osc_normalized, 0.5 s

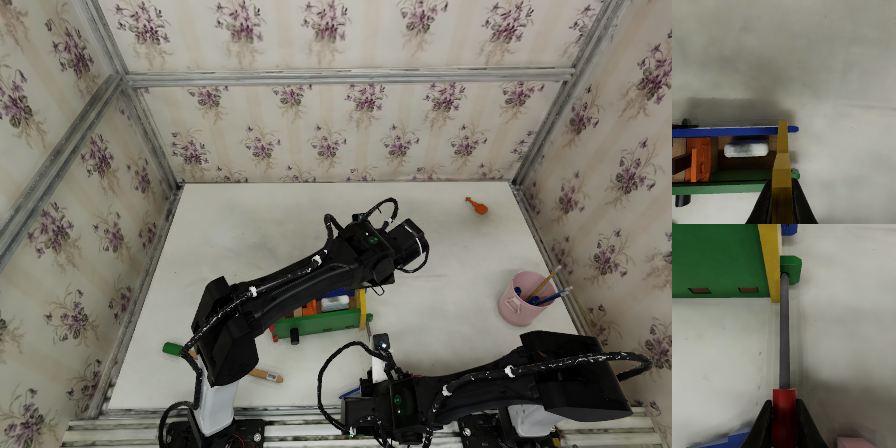R 118 -40 44, 70 8 -71, 12 -99 1, 17. L 285 -8 189, 50 5 -86, 12 -99 1, 12. Camera -149 59 875, 64 -2 -77, -2 -100 0

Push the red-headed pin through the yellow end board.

[0.041, 0.007, -0.010, -0.021, -0.007, 0.000, 0.96, 0.000, 0.000, 0.000, 0.000, 0.000, 0.000, 1.00]
